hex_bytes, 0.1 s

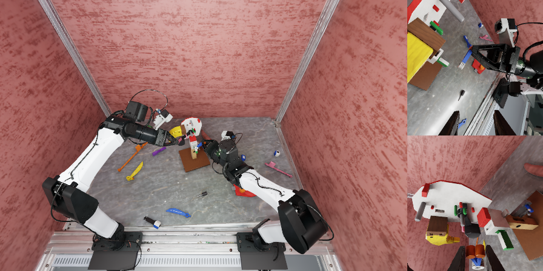R 8 651 491, -55 27 79, 44 90 0, 19. L -124 579 441, 80 58 11, 54 -64 -55, 37. Camera 889, 0 77 64, 100 0 0

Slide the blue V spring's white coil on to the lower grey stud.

7FC81D8308007FE7F3FFF8008008008008008009A0
